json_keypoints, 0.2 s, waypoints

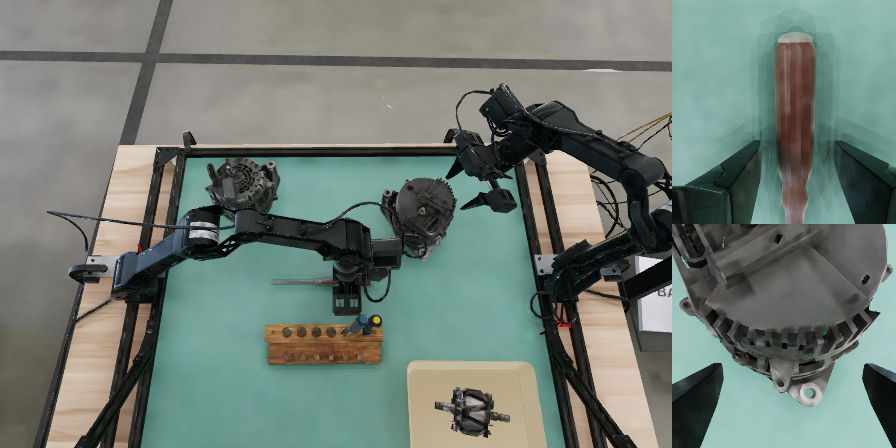R 180 -232 157, -19 58 -79, 95 30 -1, 74. L 23 10 16, 0 0 -100, -100 0 0, 39. Camera -296 17 1026, 42 1 -91, 0 -100 -1
{"right": {"points": [202.2, -301.1, 251.8, 134.6, -245.9, 156.9, 224.5, -217.3, 156.3]}, "left": {"points": [22.7, 9.8, 135.9, -6.9, 9.7, 15.9, 52.1, 9.9, 15.9]}}

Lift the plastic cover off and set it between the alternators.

{"right": {"points": [193.1, -296.3, 264.2, 126.1, -241.5, 167.2, 222.4, -215.0, 167.1]}, "left": {"points": [22.7, 9.6, 146.4, -14.5, 9.9, 26.5, 59.8, 10.1, 26.4]}}
